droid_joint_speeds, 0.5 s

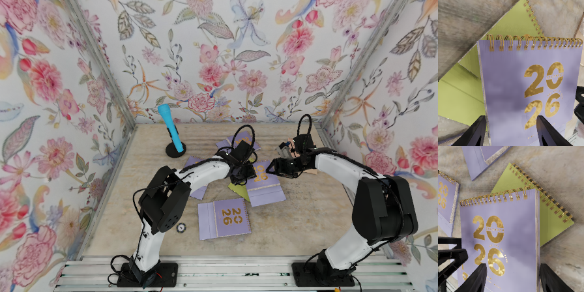R joints 6 100 67 -37 -29 10, 367 -182 95, 24 52 -82, 10 -85 -51, 56. L joints -43 119 90 -32 10 -58, 349 -71 84, 24 -46 -85, 14 -86 50, 53. Camera -61 60 798, 64 0 -77, 0 -100 0

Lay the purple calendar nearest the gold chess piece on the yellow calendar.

[0.14, 0.18, 0.09, 0.24, 0.11, 0.24, 0.40, 0.21, 0.14, 0.08, -0.03, 0.16, 0.25, 0.43]
